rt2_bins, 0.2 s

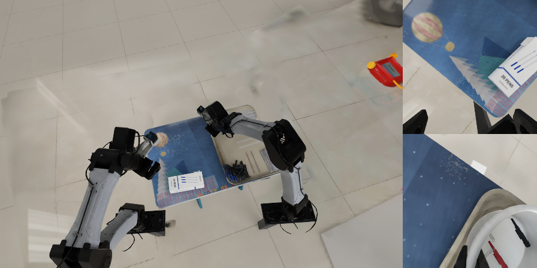R 424 -25 46, 51 21 -84, 66 -72 22, 10. L 189 243 179, 31 -25 -92, -61 -80 1, 93. Camera -127 40 933, 50 -1 -87, -6 -100 -2

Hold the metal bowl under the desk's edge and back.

0 128 128 127 128 128 129 232 128 128 128 128 128 128 3
